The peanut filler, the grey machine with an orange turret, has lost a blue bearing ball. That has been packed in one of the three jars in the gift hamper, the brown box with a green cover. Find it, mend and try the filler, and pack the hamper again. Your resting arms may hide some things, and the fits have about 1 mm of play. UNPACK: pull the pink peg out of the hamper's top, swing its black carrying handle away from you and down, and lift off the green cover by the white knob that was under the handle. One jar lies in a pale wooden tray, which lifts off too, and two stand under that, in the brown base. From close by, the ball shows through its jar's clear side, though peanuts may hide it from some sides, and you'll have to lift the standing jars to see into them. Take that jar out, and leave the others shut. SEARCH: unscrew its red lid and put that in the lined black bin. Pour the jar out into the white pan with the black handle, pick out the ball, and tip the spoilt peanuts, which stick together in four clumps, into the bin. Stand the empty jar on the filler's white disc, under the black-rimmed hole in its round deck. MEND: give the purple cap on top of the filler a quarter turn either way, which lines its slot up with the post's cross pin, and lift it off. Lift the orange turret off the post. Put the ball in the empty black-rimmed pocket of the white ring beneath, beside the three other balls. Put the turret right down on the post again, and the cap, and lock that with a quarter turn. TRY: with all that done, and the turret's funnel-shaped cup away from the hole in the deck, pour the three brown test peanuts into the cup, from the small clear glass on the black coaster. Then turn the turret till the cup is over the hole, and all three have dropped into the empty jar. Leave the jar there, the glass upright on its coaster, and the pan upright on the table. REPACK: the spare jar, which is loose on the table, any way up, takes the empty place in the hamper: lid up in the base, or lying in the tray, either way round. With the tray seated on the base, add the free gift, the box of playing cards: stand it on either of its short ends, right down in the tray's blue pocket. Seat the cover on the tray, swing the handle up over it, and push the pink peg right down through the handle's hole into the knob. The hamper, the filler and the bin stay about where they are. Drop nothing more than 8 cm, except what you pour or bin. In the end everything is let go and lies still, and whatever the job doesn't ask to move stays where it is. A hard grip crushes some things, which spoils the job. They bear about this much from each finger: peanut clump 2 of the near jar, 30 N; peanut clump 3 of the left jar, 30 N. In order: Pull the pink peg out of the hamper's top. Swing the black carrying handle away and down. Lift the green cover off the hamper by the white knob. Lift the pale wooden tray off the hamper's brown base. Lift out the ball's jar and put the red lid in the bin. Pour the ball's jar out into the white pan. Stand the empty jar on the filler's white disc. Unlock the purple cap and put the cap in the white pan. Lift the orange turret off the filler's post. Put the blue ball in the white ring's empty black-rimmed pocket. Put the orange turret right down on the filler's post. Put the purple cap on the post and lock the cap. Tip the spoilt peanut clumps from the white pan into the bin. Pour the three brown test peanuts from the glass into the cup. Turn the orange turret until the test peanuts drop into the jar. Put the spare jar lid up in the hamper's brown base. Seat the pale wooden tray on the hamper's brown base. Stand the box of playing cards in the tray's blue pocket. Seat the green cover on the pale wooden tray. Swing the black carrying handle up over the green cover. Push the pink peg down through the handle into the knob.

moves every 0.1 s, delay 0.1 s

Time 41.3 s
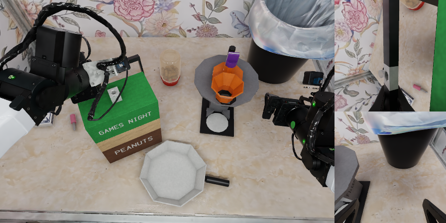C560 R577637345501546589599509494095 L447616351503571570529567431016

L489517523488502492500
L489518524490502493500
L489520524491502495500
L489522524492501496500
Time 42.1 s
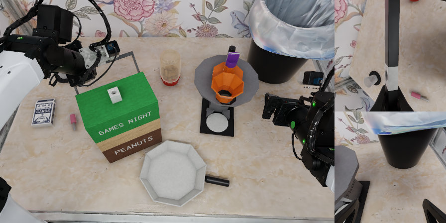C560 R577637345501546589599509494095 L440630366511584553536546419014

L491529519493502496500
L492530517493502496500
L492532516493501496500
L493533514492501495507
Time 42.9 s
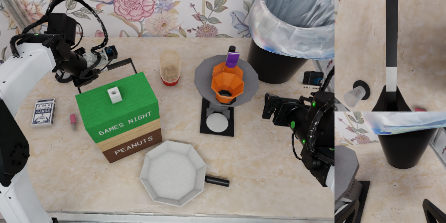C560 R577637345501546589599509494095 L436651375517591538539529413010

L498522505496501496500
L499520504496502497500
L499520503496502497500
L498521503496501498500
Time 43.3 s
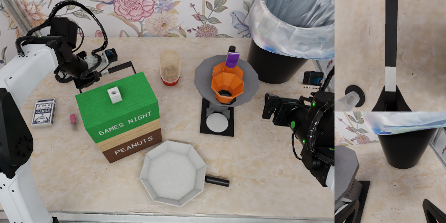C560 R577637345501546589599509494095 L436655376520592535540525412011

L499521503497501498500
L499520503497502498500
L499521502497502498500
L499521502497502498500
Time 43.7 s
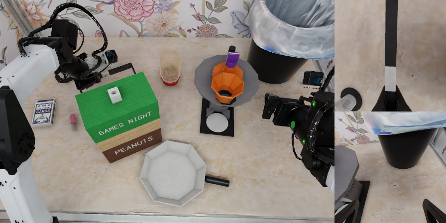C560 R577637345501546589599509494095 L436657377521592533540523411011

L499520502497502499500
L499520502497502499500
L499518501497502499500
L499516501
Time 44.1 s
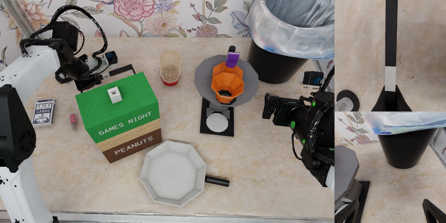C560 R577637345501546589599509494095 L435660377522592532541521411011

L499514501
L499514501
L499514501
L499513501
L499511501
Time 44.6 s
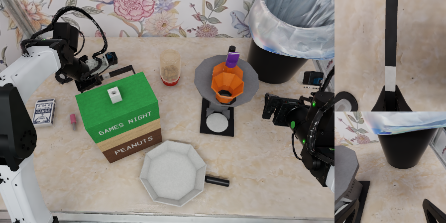C560 R577637345501546589599509494095 L435661377523592531541520411011

L499507501
L499503500
hold
hold
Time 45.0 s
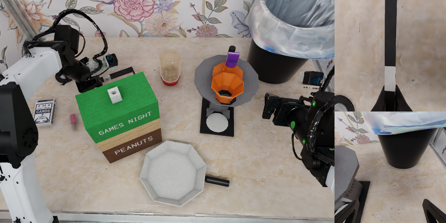C560 R577637345501546589599509494095 L435663377524592530540518410012

hold
L499500500501501502517
L499500500501501502517
L500500499500499500511
L502500497499498498500
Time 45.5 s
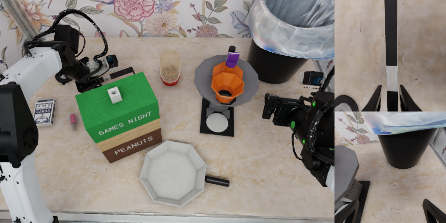C560 R577637345501546589599509494095 L435663378522592531537522410028

L503500496498497498500
L503499497498497498500
L502498498499497498500
L501498498
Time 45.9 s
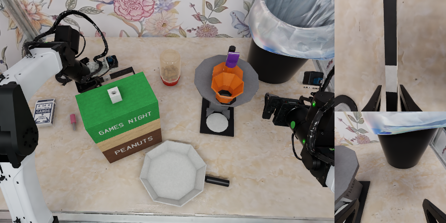C560 R577637345501546589599509494095 L434664378522593531538521410028

L500490495
L498482493
L496472490
L494461488
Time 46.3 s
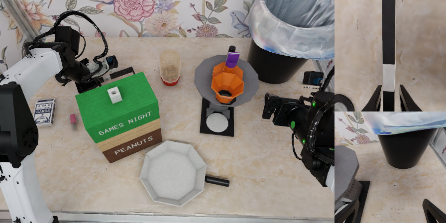C560 R577637345501546589599509494095 L434665376522594528540517410028

L493453490503501499500
L493448492505501498500
L495446491505501497500
L498446488505502497500
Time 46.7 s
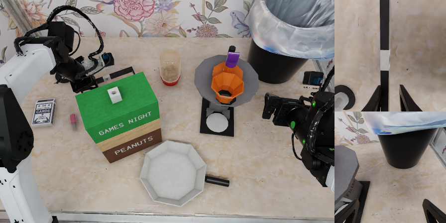C560 R577637345501546589599509494095 L433657373522594527541517410028

L502438484505502495518
L506430480506503493518
L512421476507503490510
L517417471508503488500
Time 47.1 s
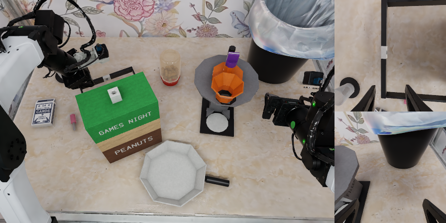C560 R577637345501546589599509494095 L434641368527592529541517410046

L522418466507503486500
L525421462506502485500
L528428456504502483500
L531433450502503482500
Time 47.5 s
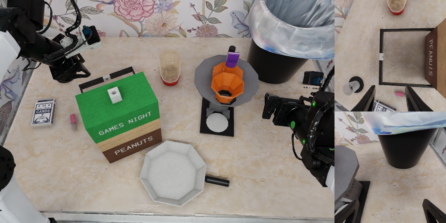C560 R577637345501546589599509494095 L438623360537587534542517411046

L530446449500503483500
L529456450500503484500
L526465452499503485500
L519477464499502489500
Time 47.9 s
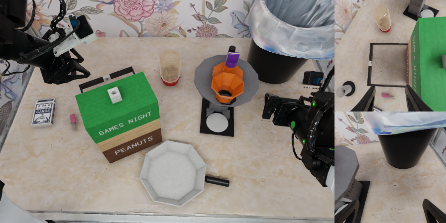C560 R577637345501546589599509494095 L445608347549580534543512410046

L518485468498502490500
L519491471498502491500
L519493471498502491500
L517489474501502492500
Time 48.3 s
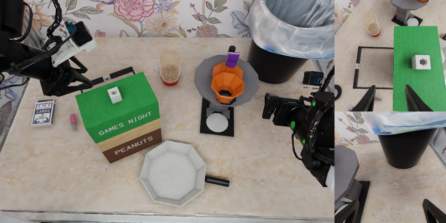C560 R577637345501546589599509494095 L450607337556578529543503410046

L514486480503502493500
L511486486504502494500
L510489490504502495500
L510492492503501495500
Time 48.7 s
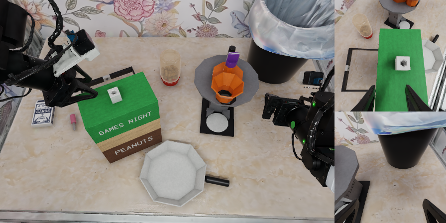C560 R577637345501546589599509494095 L454606331560576527542499409046

L511493493503501495500
L511492493504502495500
L510491493505502495500
L509491494505502496500
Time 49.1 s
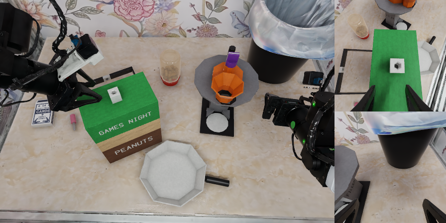C560 R577637345501546589599509494095 L456608329561575525542497409046

L507489496505501496500
L505488498505501497500
L503489498505501497500
L503489498505501497500
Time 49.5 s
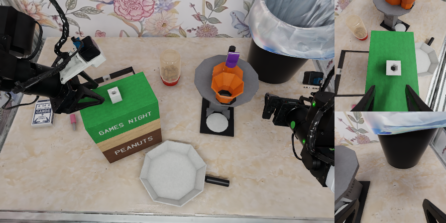C560 R577637345501546589599509494095 L457608329562574525542496409046

L503489497505501498500
L503490497504501498500
L502493499502501499500
L501497500
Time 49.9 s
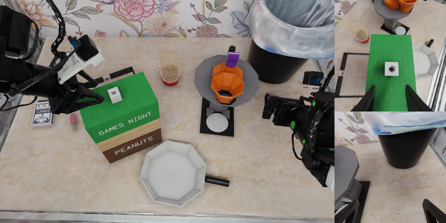C560 R577637345501546589599509494095 L457606328564572528541499409046

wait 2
L503503503
L506505504
L511510507
L512515509
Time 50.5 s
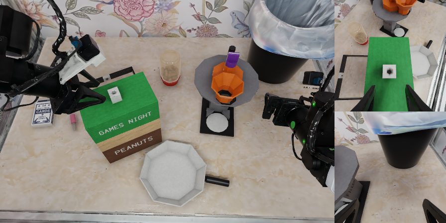C560 R577637345501546589599509494095 L460605328565571527539500408046

L510519509
L507518510499498501500
L505516511
L504514510500497502500
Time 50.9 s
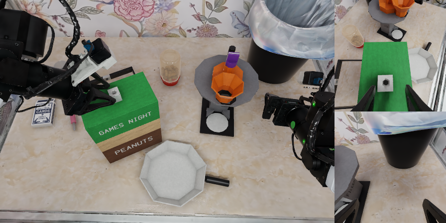C560 R577637345501546589599509494095 L464608329566570526538498407046

L503514510500497502500
L502515509500497503500
L501514509499497503500
L501514508499498503500
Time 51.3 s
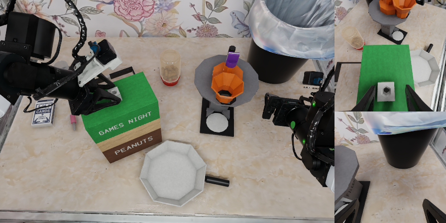C560 R577637345501546589599509494095 L466610330567570527538499408046

L500512507499498503500
L498513506499498503500
L497512506498497503500
L496512505498497503500
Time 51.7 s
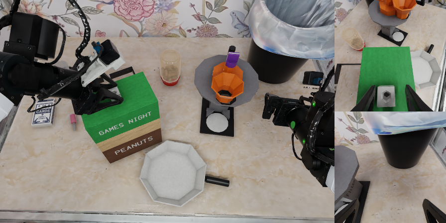C560 R577637345501546589599509494095 L467610330567569527538500408046

L496511505498497503491
L496511505498498503491
L497510504498498502482
L498507503499499502482
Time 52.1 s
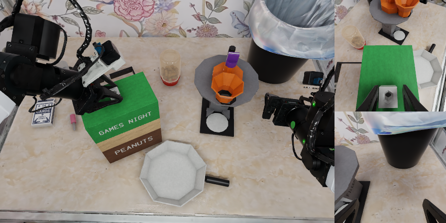C560 R577637345501546589599509494095 L467612331566570527539499408035

L499503501500499501482
L499501500500500500484
L499501500500500500491
L499501500500500500491
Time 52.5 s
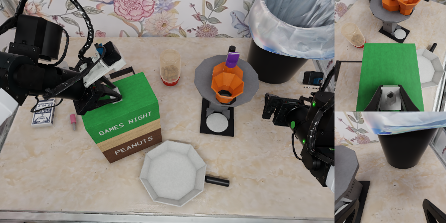C560 R577637345501546589599509494095 L466613331565571527540499408024

L500501499500500501491
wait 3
L499497500
L499494500500500500490
L499483500
L500473500
L501461499
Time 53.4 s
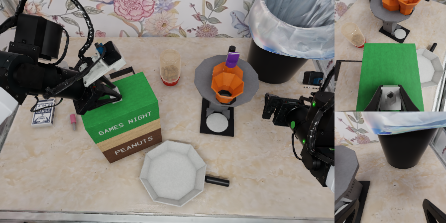C560 R577637345501546589599509494095 L466612332564572527540499408024

L502453497
L502454494
L502458492
L501467490497502498490
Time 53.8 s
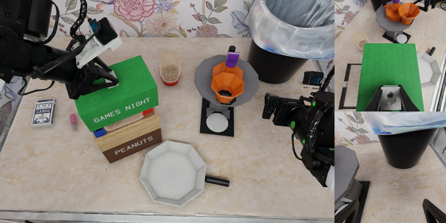C560 R577637345501546589599509494095 L466599334564571530541502409024

L501472489497502498490
L500476485497502498490
L500478481498503498490
L498480472499504497490
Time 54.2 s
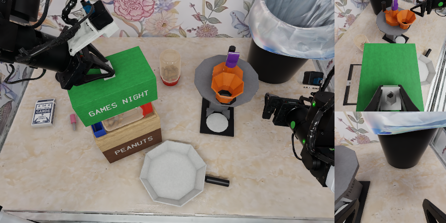C560 R577637345501546589599509494095 L466591332563572528541500409024

L497483464500504497490
L496486454501505497490
L495486445503506496490
L496487447504507495490
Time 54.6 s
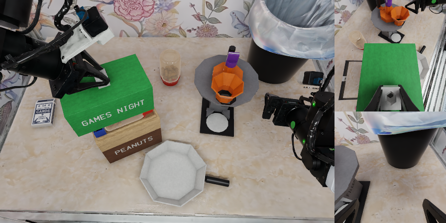C560 R577637345501546589599509494095 L464591322563573526539499408024

L498493449504508495490
L500499452502508495490
L500503451501509495490
L502498464502507495490
